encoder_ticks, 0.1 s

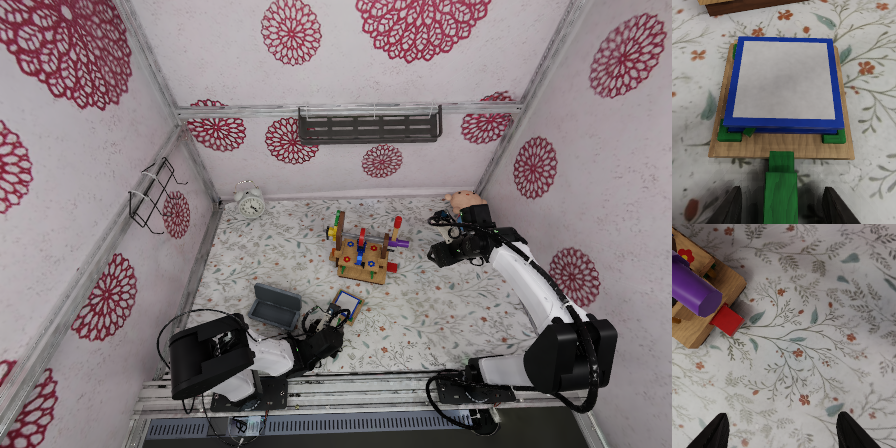R joints 4 79 68 -51 -11 -15, 330 -252 188, 45 21 -86, 38 -93 -3, 61. L joints -68 85 14 23 -27 -28, 180 73 16, 66 -38 -65, -50 -87 0, 47. Camera -133 65 891, 64 -1 -77, -3 -100 -1
2088,2952,2819,1469,1920,1874,61,1277,3017,2204,2313,1737,1734,47

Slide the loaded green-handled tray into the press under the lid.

2088,2952,2819,1469,1920,1874,60,1285,3033,2201,2345,1741,1746,47
